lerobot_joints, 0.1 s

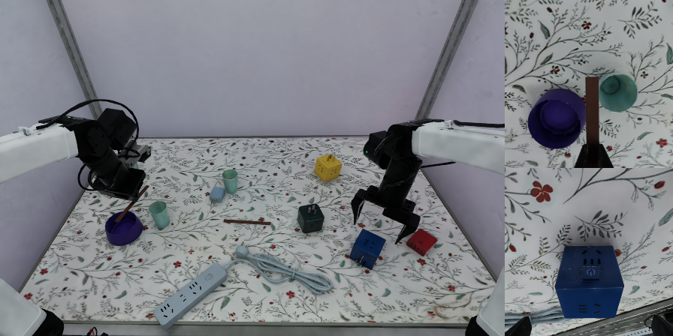R joints 19 104 79 -75 -12 53, 265 -274 90, -21 14 -97, -58 -82 1, 94. L joints -16 90 73 -58 -2 -2, 325 315 135, 27 -4 -96, -23 -97 -2, 8. Camera -162 1 650, 76 3 -65, 2 -100 -2
{"right_j1.pos": 18.5, "right_j2.pos": 103.9, "right_j3.pos": 79.2, "right_j4.pos": -74.9, "right_j5.pos": -12.2, "right_j6.pos": 52.7, "right_grip.pos": 100, "left_j1.pos": -15.9, "left_j2.pos": 89.6, "left_j3.pos": 73.3, "left_j4.pos": -57.8, "left_j5.pos": -2.0, "left_j6.pos": -2.1, "left_grip.pos": 9}

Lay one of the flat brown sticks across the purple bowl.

{"right_j1.pos": 18.5, "right_j2.pos": 103.9, "right_j3.pos": 79.2, "right_j4.pos": -74.9, "right_j5.pos": -12.2, "right_j6.pos": 52.7, "right_grip.pos": 100, "left_j1.pos": -6.9, "left_j2.pos": 83.9, "left_j3.pos": 68.7, "left_j4.pos": -56.6, "left_j5.pos": 5.6, "left_j6.pos": 18.2, "left_grip.pos": 0}
